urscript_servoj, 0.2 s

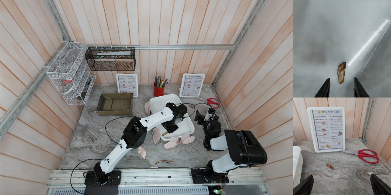R joints -4 90 11 71 5 1, 363 -344 120, 98 -16 -14, -16 -99 -1, 94. L joints -55 142 130 -78 0 3, 271 -93 46, 0 0 -100, -86 -51 0, 38. Camera -110 52 879, 63 0 -78, -1 -100 -1
servoj([-0.0690, 1.5626, 0.1947, 1.2339, 0.0957, 0.0154]) # right
rq_move(0) # right
servoj([-0.9680, 2.4746, 2.2670, -1.3560, -0.0030, 0.0497]) # left
rq_move(152) # left

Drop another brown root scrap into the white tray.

servoj([-0.9595, 2.4392, 2.2673, -1.3769, 0.0078, 0.0322]) # left
rq_move(149) # left
